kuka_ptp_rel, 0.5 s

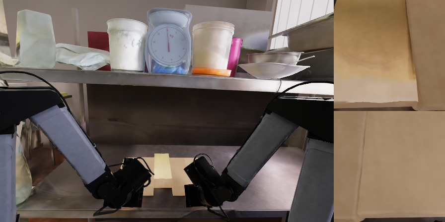R joints 45 89 22 17 35 31, 276 -160 17, 77 -3 -64, 0 -100 5, 76. L joints -57 96 33 7 -42 -43, 275 108 21, 78 3 -62, 0 -100 -5, 76. Camera -235 0 441, 98 -5 -20, -4 -100 4

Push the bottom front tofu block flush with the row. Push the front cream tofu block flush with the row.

R: PTP_REL {A1 -2.77, A2 5.75, A3 6.06, A4 1.21, A5 -1.83, A6 -2.43}
R: GRIP(76.4)
L: PTP_REL {A1 4.39, A2 4.63, A3 5.45, A4 2.27, A5 2.78, A6 4.38}
L: GRIP(76.3)
